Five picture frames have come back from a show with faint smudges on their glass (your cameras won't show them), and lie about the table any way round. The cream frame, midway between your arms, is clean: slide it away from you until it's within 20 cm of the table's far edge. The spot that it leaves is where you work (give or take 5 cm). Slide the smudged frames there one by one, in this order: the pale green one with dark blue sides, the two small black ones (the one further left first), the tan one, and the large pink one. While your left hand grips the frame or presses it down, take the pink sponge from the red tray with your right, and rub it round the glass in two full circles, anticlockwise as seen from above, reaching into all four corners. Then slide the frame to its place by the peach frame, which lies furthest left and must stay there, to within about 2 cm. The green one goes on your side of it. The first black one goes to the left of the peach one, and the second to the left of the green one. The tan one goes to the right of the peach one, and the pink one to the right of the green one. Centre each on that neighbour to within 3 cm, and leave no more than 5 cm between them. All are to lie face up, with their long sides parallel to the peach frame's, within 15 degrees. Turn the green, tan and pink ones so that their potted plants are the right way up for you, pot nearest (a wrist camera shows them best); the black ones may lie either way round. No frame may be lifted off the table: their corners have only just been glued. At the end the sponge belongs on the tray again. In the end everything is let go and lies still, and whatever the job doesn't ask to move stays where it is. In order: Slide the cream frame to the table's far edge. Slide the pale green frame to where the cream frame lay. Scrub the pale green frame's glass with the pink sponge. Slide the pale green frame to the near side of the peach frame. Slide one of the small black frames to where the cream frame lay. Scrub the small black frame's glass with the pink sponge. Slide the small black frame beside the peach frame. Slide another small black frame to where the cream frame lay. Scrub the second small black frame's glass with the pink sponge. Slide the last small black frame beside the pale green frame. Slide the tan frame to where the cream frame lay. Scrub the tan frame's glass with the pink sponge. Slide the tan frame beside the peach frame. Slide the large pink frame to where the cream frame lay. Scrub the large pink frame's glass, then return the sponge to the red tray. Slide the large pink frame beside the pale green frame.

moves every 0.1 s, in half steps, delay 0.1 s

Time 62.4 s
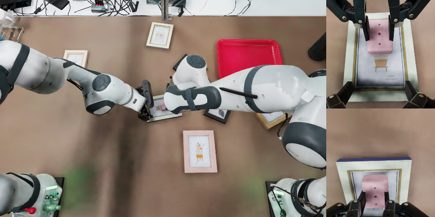C569 R497739345472596495518500402035e579603280 L478743341542590508518500402089e383605305

R504504498 L494516494
R505504496 L494516494
R505504496 L494516494
R505504496 L494516494
R505504496 L494516494
R505504496 L494516494
R505488496 L494502494
R505472496 L494488494
R520450502499496497490 L497460494495494504500
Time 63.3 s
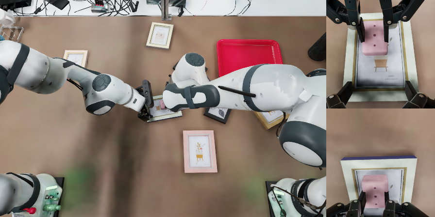C569 R497738346472596495518500402035e579604281 L478743340542591507518500402089e383604305

R533438510499492497490 L501436494495490504500
R570462526500484496490 L511450485489476507500
R595488536502476497490 L517478478482462508500
R620502548502472497490 L530498471478450510500
R627494552499468497490 L535498476478440515500
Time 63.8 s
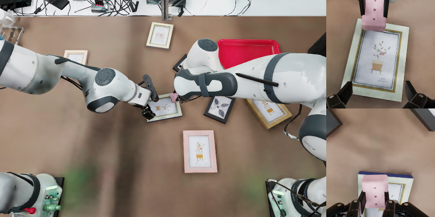C569 R512731353475597492532501405035e587598281 L480734337535593505541490409089e382598299

R631490552499468497490 L537496475479436516500
R630494554499468497490 L536498474481436517500
R627498552499466497490 L532502477483434518500
R625494551499466497490 L535500476486434517500
R627494557498468499490 L537500475488434516500
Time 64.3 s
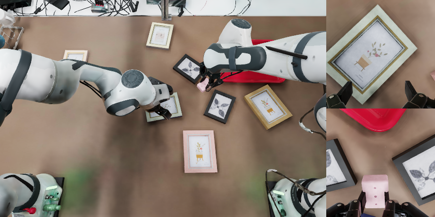C569 R547730368480597486560500420035e598596288 L490734329518598503587485453089e395597290

R629498556498468499490 L534502478488434516500
R627498557497466501490 L532502481493440517500
R628498555497466501490 L532500481496444516500
R626496554497468501490 L524514486497456512500
R627496557498468499490 L518528492499470509500
